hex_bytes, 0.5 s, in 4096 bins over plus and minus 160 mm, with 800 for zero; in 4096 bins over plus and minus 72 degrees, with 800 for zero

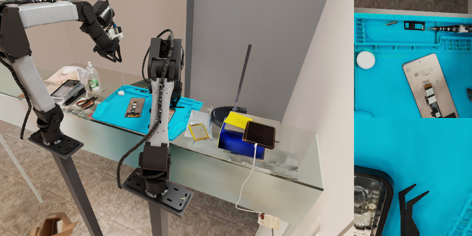R -9 567 865, 0 100 3, 10 -3 99, 19. L -258 370 909, 32 88 35, 91 -17 -38, 26. Camera 591, 0 60 80, 100 -1 0

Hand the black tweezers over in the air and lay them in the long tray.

8037FA805804800800CC6800800800800800800B9B
